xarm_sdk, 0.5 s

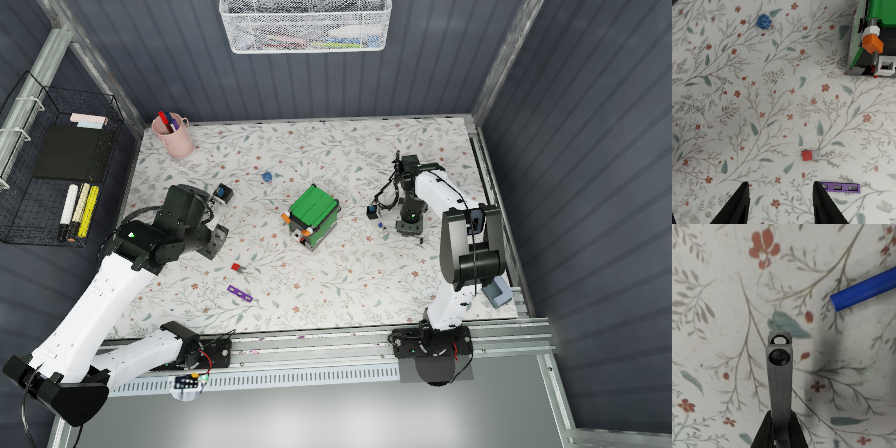R 292 -269 48, -7 1 -100, 98 -20 -8, 10. L 236 202 223, 54 -12 -83, -52 -82 -22, 41. Camera -146 -48 965, 46 -3 -89, -5 -100 0
right.set_servo_cartesian([291.9, -268.6, 48.4, -175.7, 0.1, 78.2])
right.set_gripper_position(88)
left.set_servo_cartesian([236.4, 201.5, 223.2, -165.4, -30.7, -40.1])
left.set_gripper_position(373)

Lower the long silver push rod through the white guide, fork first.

right.set_servo_cartesian([270.5, -216.1, 93.9, -166.1, -9.3, 56.7])
right.set_gripper_position(32)
left.set_servo_cartesian([219.4, 170.8, 244.4, -150.3, -20.1, -66.0])
left.set_gripper_position(384)
